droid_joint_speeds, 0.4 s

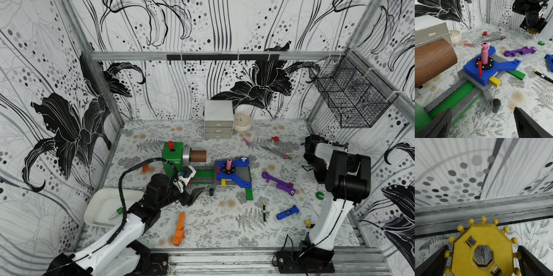R joints -15 118 77 -45 44 82, 341 -515 46, -12 -68 -72, -99 16 1, 83. L joints -29 55 22 10 22 7, 250 103 163, 58 -72 -37, -78 -63 1, 72. Camera -125 60 884, 64 -1 -77, -1 -100 0

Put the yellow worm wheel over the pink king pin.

[0.00, 0.01, 0.01, -0.01, 0.00, 0.02, 0.29, 0.00, 0.00, 0.00, 0.00, 0.00, 0.00, 0.25]
